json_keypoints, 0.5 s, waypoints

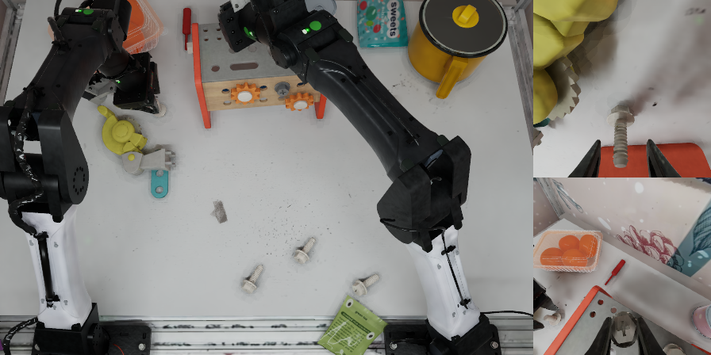R 540 63 226, 67 47 -58, 58 -82 0, 22. L 463 228 51, 1 -26 -97, 100 1 1, 40. Camera 12 10 876, 33 -1 -94, 0 -100 1
{"right": {"points": [459.8, 6.4, 295.0, 527.6, 80.4, 226.0, 552.0, 45.9, 225.8]}, "left": {"points": [461.6, 259.0, 166.6, 493.4, 228.5, 51.0, 433.5, 228.1, 50.2]}}

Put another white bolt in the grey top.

{"right": {"points": [463.1, 8.3, 281.3, 535.7, 72.7, 210.1, 546.8, 56.1, 209.2]}, "left": {"points": [461.7, 259.0, 161.4, 491.4, 228.2, 45.4, 431.5, 228.5, 45.5]}}
